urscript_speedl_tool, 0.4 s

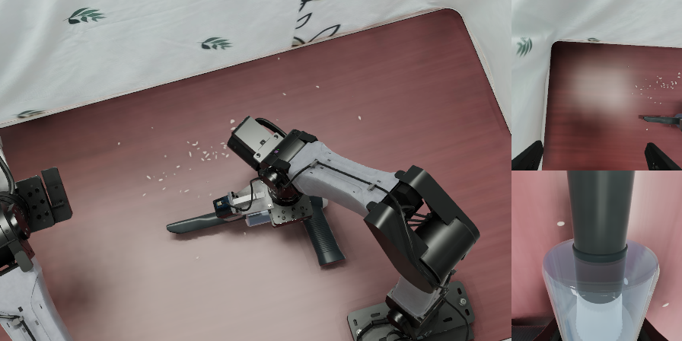R 46 1284 351, -1 100 1, -26 -2 97, 53. L -314 1001 280, -13 88 45, 95 -1 31, 95. Camera 1312, 0 95 30, 100 0 0

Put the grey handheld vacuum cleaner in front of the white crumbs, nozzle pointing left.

speedl(in_tool([-0.002, -0.003, 0.000, 0.03, -0.02, 0.00]), a=5) # right
rq_move(201) # right
speedl(in_tool([0.000, 0.000, 0.000, 0.00, 0.00, 0.00]), a=5) # left
rq_move(0) # left
